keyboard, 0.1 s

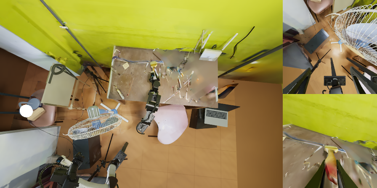R 118 1154 424, -5 17 98, 97 -24 9, 26. L -485 946 -316, -36 90 26, 58 0 81, 93. Camera 1254, 0 98 17, 100 0 0

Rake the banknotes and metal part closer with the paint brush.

R> a1 f7 s6 x4
